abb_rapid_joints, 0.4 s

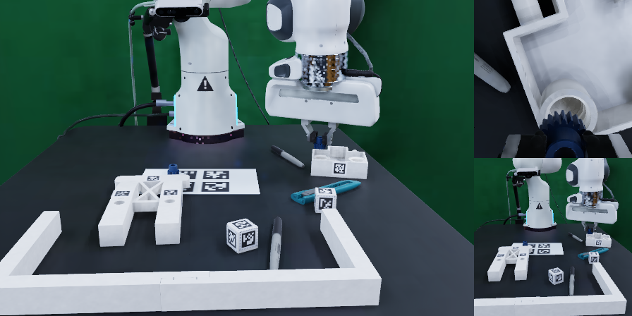R joints 22 10 13 -162 21 168 93, 284 202 73, -11 8 -99, 56 83 1, 14. Camera 1059 -27 279, -95 9 -30, 10 100 1
MoveAbsJ [22.5,9.6,13.4,-161.5,20.9,167.9,93.4], vmax, fine, tool0;
g_MoveTo 14.0;

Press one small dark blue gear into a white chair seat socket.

MoveAbsJ [22.5,12.4,13.3,-159.8,21.1,169.4,93.6], vmax, fine, tool0;
g_MoveTo 8.9;
